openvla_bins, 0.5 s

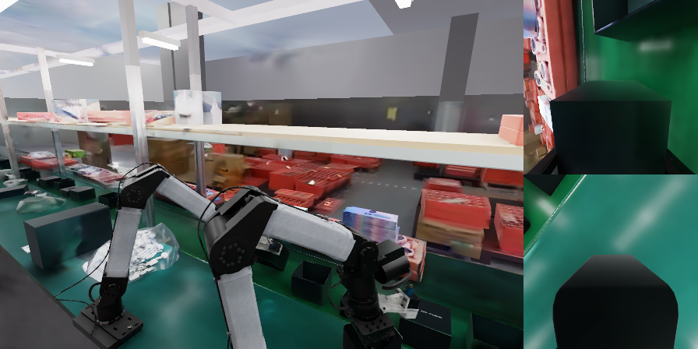R 238 365 577, 25 93 27, 14 24 -96, 48. L 16 270 958, 58 53 61, -37 85 -38, 75. Camera 593, 0 -97 -24

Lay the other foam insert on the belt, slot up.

128 127 128 128 127 127 119 133 139 138 133 130 127 191
